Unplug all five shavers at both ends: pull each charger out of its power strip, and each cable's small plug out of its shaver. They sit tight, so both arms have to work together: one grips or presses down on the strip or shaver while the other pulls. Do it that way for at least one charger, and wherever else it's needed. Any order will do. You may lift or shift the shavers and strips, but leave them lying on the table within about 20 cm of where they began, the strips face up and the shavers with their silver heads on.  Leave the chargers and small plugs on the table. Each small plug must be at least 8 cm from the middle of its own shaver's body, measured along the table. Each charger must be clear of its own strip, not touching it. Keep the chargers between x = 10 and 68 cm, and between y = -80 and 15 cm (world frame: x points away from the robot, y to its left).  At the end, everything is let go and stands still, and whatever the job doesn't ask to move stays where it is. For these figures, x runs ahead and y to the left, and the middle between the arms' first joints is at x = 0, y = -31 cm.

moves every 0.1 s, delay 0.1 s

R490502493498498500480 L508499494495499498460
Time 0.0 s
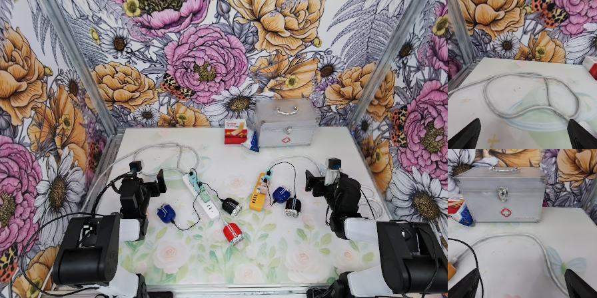C550 R588693385494528596600499506092 L435689385495524597600498506093

R481504487497496499480 L516498489489498495460
R472505480495495499489 L522495484484496493460
R468504477494494498500 L524493482482494492474
R469506476493495498500 L523499479477492491484
R470509475492496498500 L522508475473491491500
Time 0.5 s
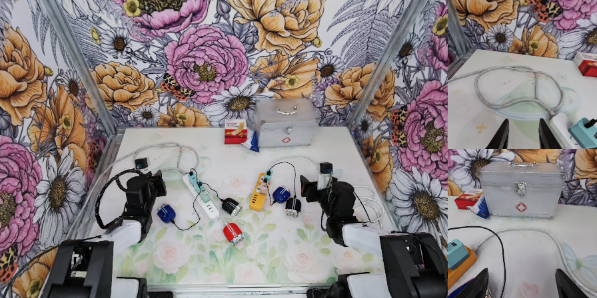C550 R576693378485531594599498516072 L445684381497537593599492507029

R470514473491496498500 L521511472471490491500
R470515472490496498500 L520511469471490491500
R483512480492499498500 L510510475477491494500
R483511481492500498500 L511508474478491494500
R480512479492499498500 L514505472477491494500
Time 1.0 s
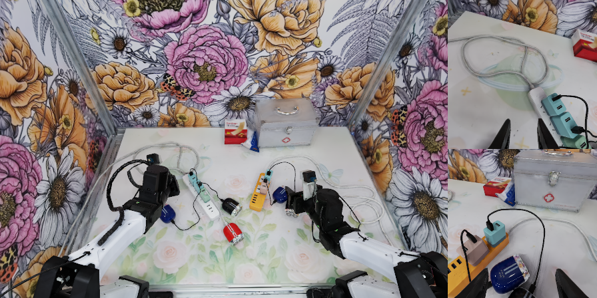C550 R563696369477539589597497526072 L455685374496562578598485516029

R483509482493499498500 L514501478482493495500
R481508481493499498500 L516501477481492494500
R480508479493499498500 L516505473478491494500
R482505483495499499500 L513505477481492496500
R479502483495499499500 L516501476480493495500
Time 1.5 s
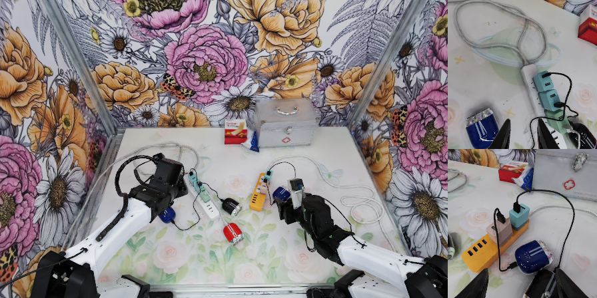C550 R551700359470548583593497535072 L465683368499578563595481525029

R477501483495499499500 L518502473478492494500
R480498486496500499500 L516502476481494494500
R477496487496499500500 L520501473480494493500
R476497486496500499500 L520502470477493493500
R480497489496500499500 L518500475481495494500
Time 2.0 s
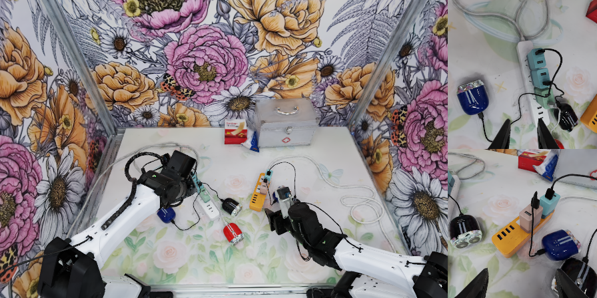C550 R542702351467554577591498541072 L472682362502589545592480535029

R477499486496499499500 L521499473480495493500
R476500485495499499500 L521500469477494493500
R479499488496500499500 L518499474481495495500
R476499486496499500500 L520499472479495494500
R474499485496499500500 L521499468477494494500
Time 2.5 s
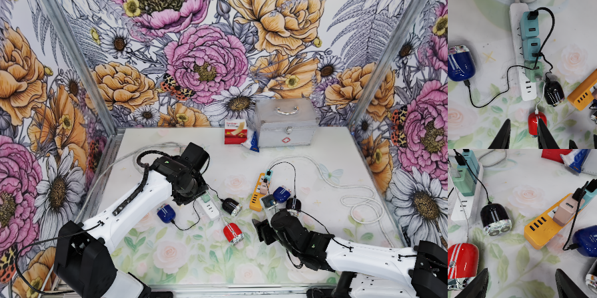C550 R531704344462560571588499548072 L481681356509596527588480543029

R479498489497500500500 L518498474481495495500
R478497489497500500500 L518498474481495495500
R481497490497501500500 L515499473482495496500
R479497490497500499500 L516497475482495496500
R485497493 L512498479486497497500
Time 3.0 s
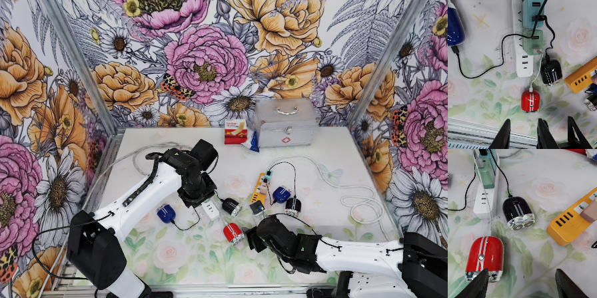C550 R522706337459564565585501553072 L490680351516598509584481551029

R489496496499501499500 L509498481487497498500
R490497496499502499500 L507498481488497498500
R489496495499501500500 L507498483489497498500
R490496497 L507498484490498499500
R492495498500501500500 L506498485490498499500
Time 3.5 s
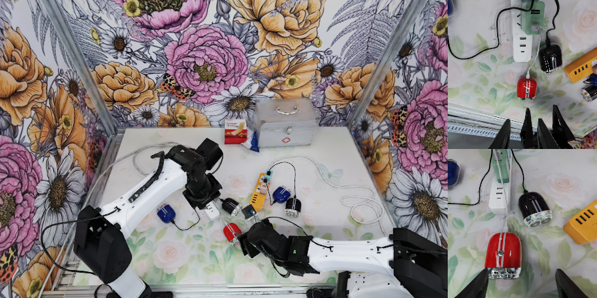C550 R517707333458566562583502555072 L493680347520598501582483555029

R491495498 L506498486491498500500
R490494498500501500500 L505498486491498500500
R490495498500501500500 L504498486491499500500
R494495500 L502499488492499500500
R496495501 L500499490493499501500
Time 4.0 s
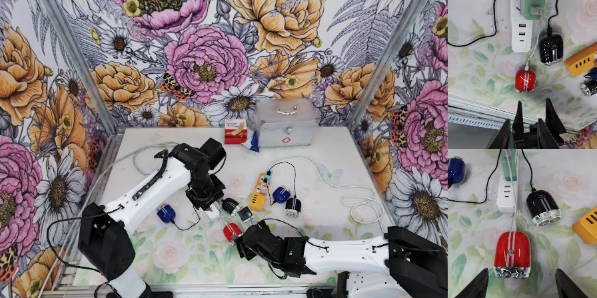C550 R515707331457567560583502556072 L496679346523597495581484557029

R498494502 L499500491494499501500
R498494503 L498499491495499502500
R498494503 L498499491496499502500
R497494503 L497499492496499502500
R498495502 L498500493497500501500
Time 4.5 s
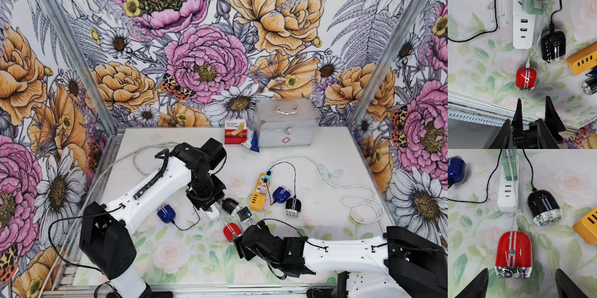C550 R514706332457567561583502556072 L496679344522597493580486558029

R500497501 L498500495
L499500497
hold
hold
hold
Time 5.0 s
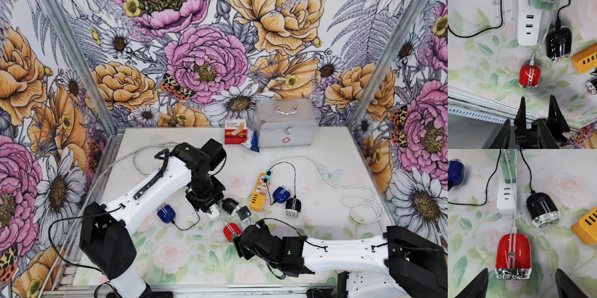C550 R514706332459567561584501555072 L496679343522597491581487558029

hold
R491512503
R483524506
R483524506
R483521508500500503500
R481514510502500506500
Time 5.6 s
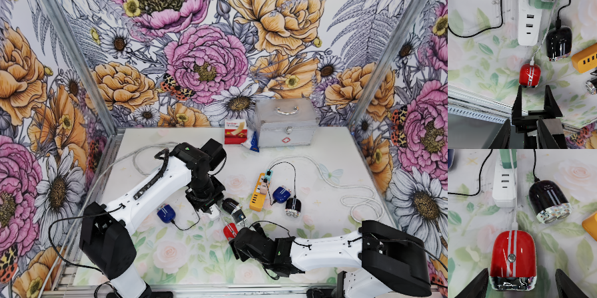C550 R511716333462570560584498555072 L496679343522597491581487558029

R482513510502500506500
R486513509501499505500
R490506508501499505500
R492502507501499505500
R494501505501499504500
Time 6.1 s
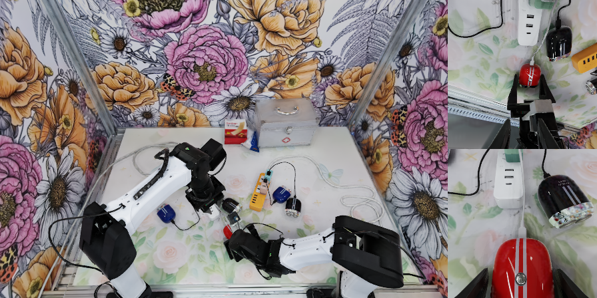C550 R508720335460568561584500554072 L496679343522597491581487558029

R496501503500499503500
R498501503500499502460
R499502502500499501460
R499502502499499501460
R499502502499499501460
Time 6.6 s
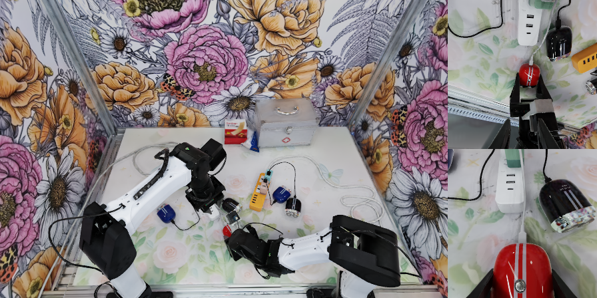C550 R507720336459567562584501554057 L496679343522597491581487558029

R500502502500499501460
R500496501
R500490500
R498482493506495501490 L500511500498499500500
R496476488510492503490 L500519500497498500500
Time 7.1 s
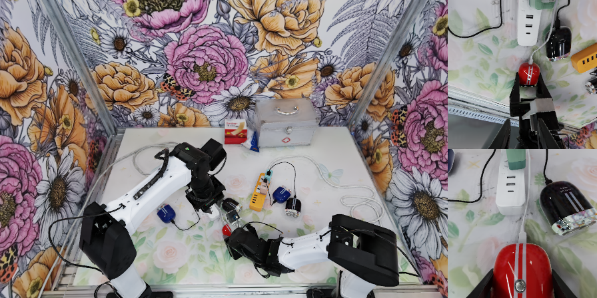C550 R506719336457566562583501556057 L496680343522597491581487558029

R495475488511492504490 L499521499496498500500
R493476490511493505490 L500521499497498500500
R492477494510496505490 L502519500498498499500
R494478495510497505490 L502519500498498500500
R495478496509497505490 L501516500498498500500
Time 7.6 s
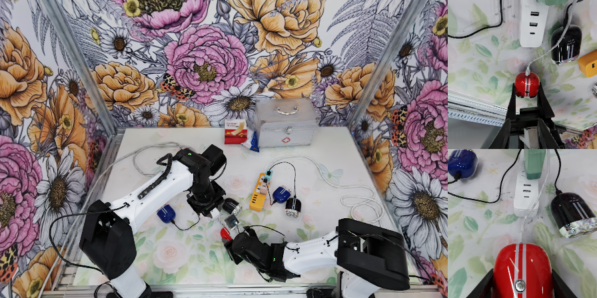C550 R504716332451561562578498563057 L496687342522597489580488558029

R496479497508498505490 L501514500498498500500
R496479497508498505490 L501515499497498500500
R496480496507498504490 L501515498497498500500
R497481496507498504490 L500515498497498501500
R498482497506499504490 L500513498497498501500
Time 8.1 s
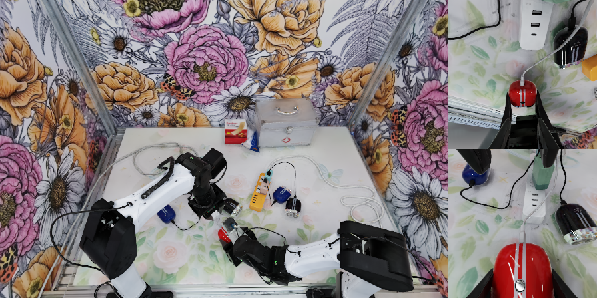C550 R502713331447557563575496566057 L497690342523597488580488559029

R499484498505500504490 L500510499498498501500
R500486499504501504490 L500508499
R500487499504501504490 L499506498
R501487499504501504490 L499506498
R501488499503501503490 L498506497497499501500
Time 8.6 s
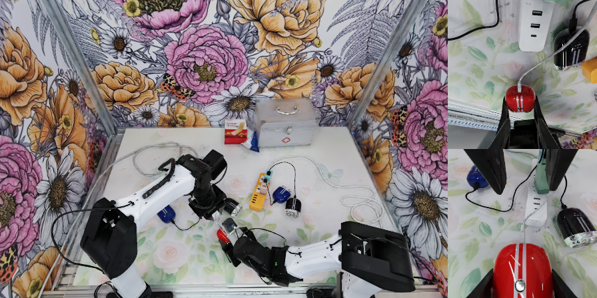C550 R502712331446555564574495567057 L497691343524596489579488560029

R500489499503501503490 L498505497
R500492500 L499504498
R500498500
hold
hold
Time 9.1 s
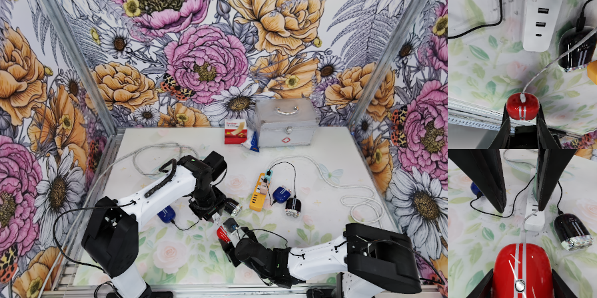C550 R502709331445551566575495566057 L497693342523596487579489561029

hold
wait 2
L500511500
L501522500
L502528501
L505527503502500500500
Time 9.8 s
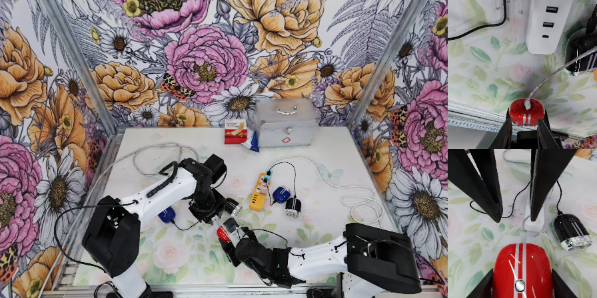C550 R502709331445551566575495566057 L496699340521596484579493561029

L508519505504500499500
L509513505504500498500
L507509505504500499500
L505507505503500499500
L504503504
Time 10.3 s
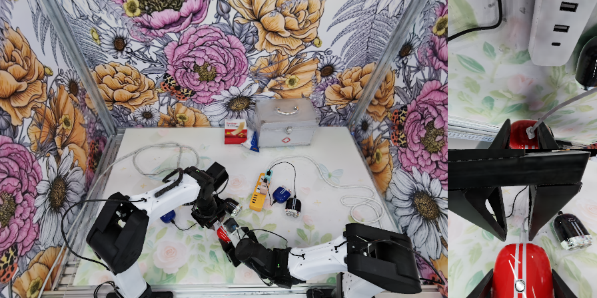C550 R502709331445551566575495566057 L497705341523596485579491561029

L503501503
L502500502
L502500502
L501500502501501500472
L501500501501500501472
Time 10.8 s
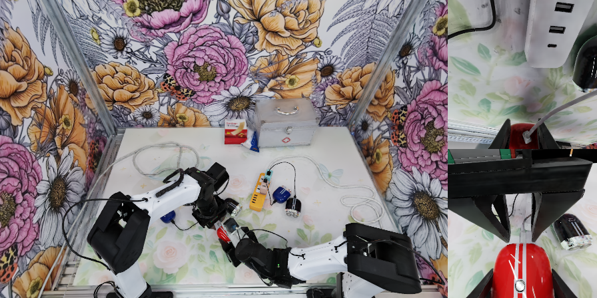C550 R502709331445551566575495566057 L498705341523596486579490561009

L500500501501500501489
L500500500500500501494
L500499500500500500494
L500499500500500500494
R503500499 L497498504
R505501496 L494497507
R507501494 L491496510
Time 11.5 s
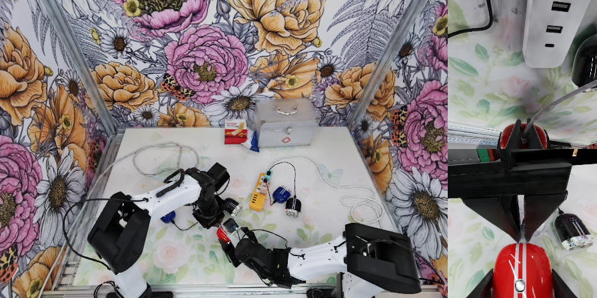C550 R502709331445551566575495566057 L498706341523596486579490561007

R508502492 L489495513
R510502491 L486494517
R512503490 L483494521
R512505491 L483495521504499502494
R513507490498500497490 L481496524506499504494
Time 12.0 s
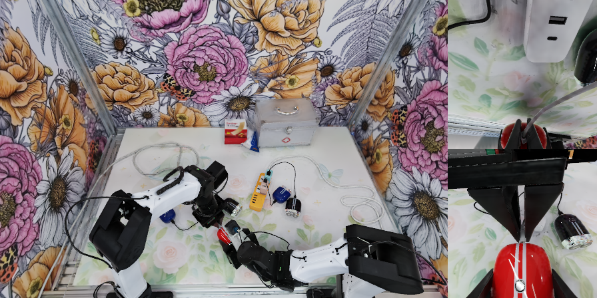C550 R503709329444549566575496566057 L497704342526595481579490560007

R513509490498500496490 L479497527507498504494
R510504493 L485496520505500503494
R507498495 L490495515503501501494
R507498495 L491495514503502500494
R507498495 L491495514
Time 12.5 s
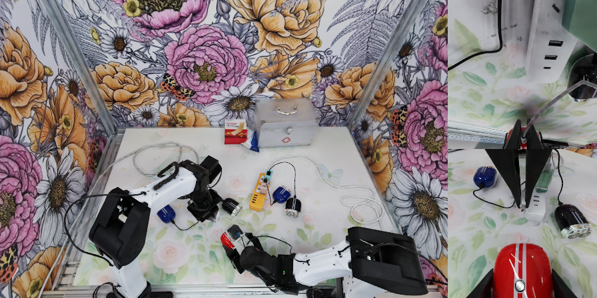C550 R505711326445551566574494567057 L493704347523596485578491561007

R506499496 L493495511
R505498497 L495495509
R504498498 L497495508
R504498499 L497495508
R504498499 L497495508
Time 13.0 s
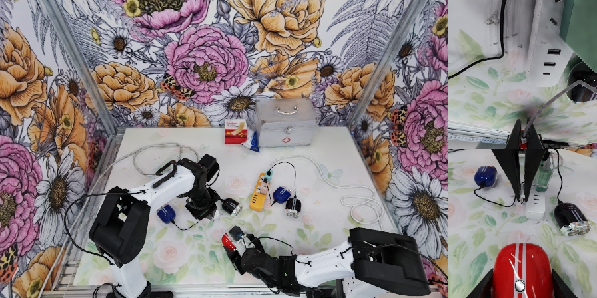C550 R506711326445551566574494567057 L492704347523596484579491561007

R504498499 L497495508
R503498499 L498496507
R502500499 L498497504
R501501499 L499499502
hold
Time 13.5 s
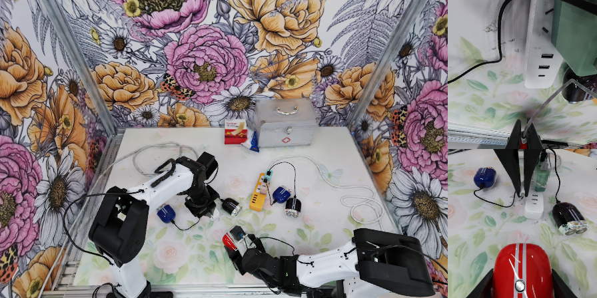C550 R507710325445552566575495566057 L491703349523596486579490560007

hold
hold
hold
R514502497496500498490 L505506496501495503494
R528505494492500497490 L508513491503492505494
R531506493490500496490 L509516490503490506494
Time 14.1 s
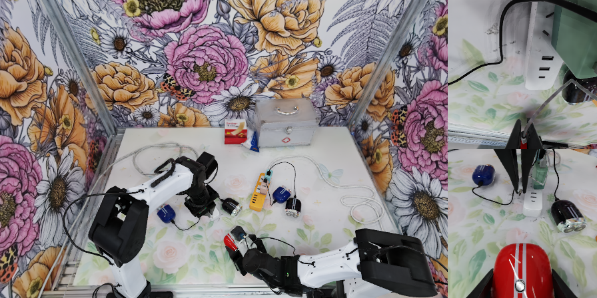C550 R510710324446553565575496566057 L491704350521597488578491562007

R529510492488500495490 L510518487503489506494
R525515493487500493490 L509514493505487506494
R525519493486499492490 L507513494506487505494
R521517493488499493490 L505510495505489504494
R513518495491499495490 L503510497504492502494
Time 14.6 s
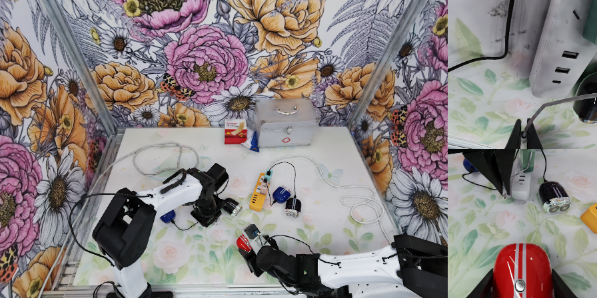C550 R520711322449562559576501565057 L494711345514599492572495569007

R507519495494498496490 L502508499503494501494
R503518497496499497490 L501509498502496500494
R501514499497499499490 L501508496
R498510500 L501509495
R496508500498499502490 L501510495
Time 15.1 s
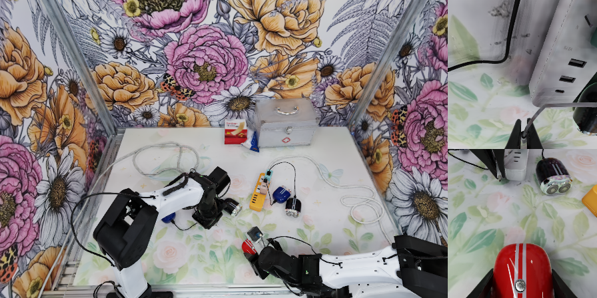C550 R523716321451567557576500565057 L494713347514599496569493572007

R495508501 L501510494
R496507501 L500511494
R496506501 L500511493
R496504501498500502515 L499510493498500502522
R496504501498500502515 L499510492498500502522
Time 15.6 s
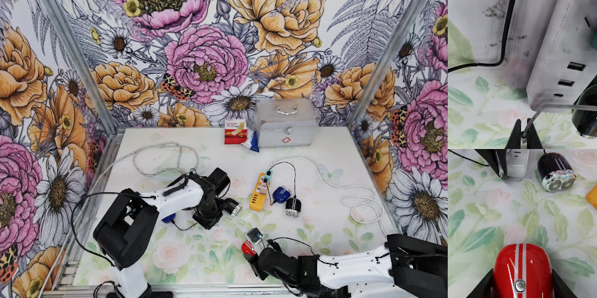C550 R523718321451567556576500565057 L494714347515599497569492572011

R497503501498499501514 L499509492498500502517
R499504500 L499508492
R500506500 L499508492
R500506499 L500508492
R500505499 L500507492
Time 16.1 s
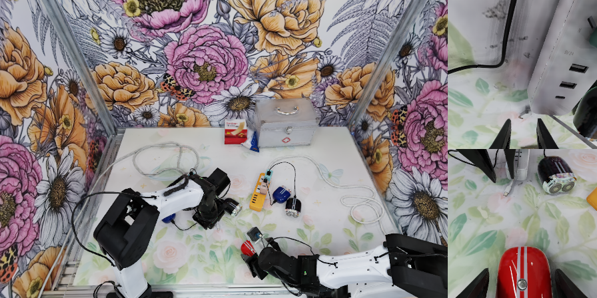C550 R522718321450566556576502565071 L494715347514599497569493572028

R500504499 L500505495
L500502498
hold
hold
hold
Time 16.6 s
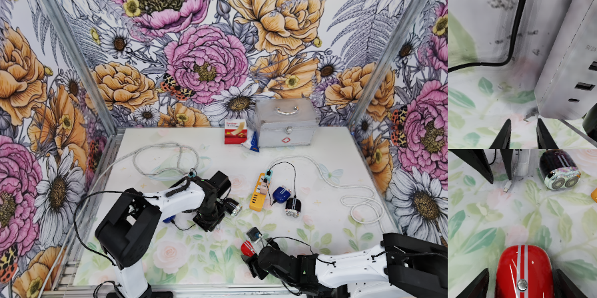C550 R522719321450567554575503566071 L494717345513599496569494572028

hold
R500491500 L499492500
R500483500 L498484500
R500470500 L497473500
R498460501 L496461502
R496466508501499498500 L496451510502503495500
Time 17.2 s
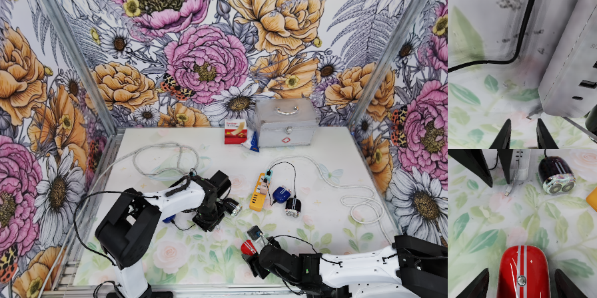C550 R521712321448566555575504566071 L494714345512599494569496572028

R497479515500497494500 L495446516502506491500
R498491519499495491500 L493449519502508489500
R494495522499493491500 L493453522501510488500
R489495525499491492500 L496455522499512487500
R485495528499490494500 L499455525499512486500
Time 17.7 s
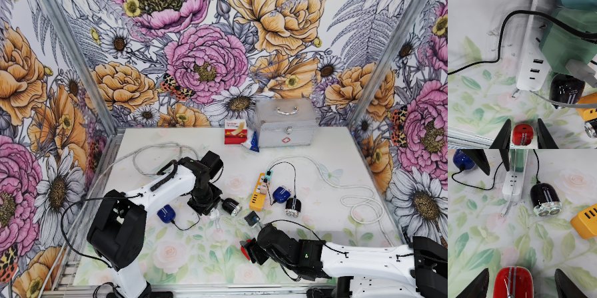C550 R520707330452569554574499567071 L492697355522598497571486569028

R486494520500490496500 L500469517498511489500
R484495522500490496500 L503480516495511488500
R481495527501489497500 L505484519493512487500
R480495535501490497500 L507481529494512485500
R483494527501491498500 L506482522496510486500
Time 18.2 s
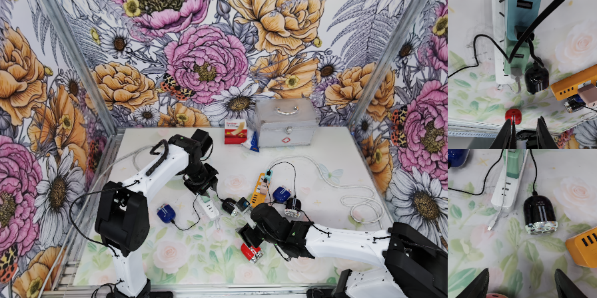C550 R517708343454574549569495572071 L493689368534594491575478563028

R483493522501491499500 L508487514496509487500
R483493519501492500500 L509491508494508489500
R485494519501493499500 L510494511495507489500
R488496517501495499500 L508496511495505490500
R489495514501495499500 L506495507496504491500
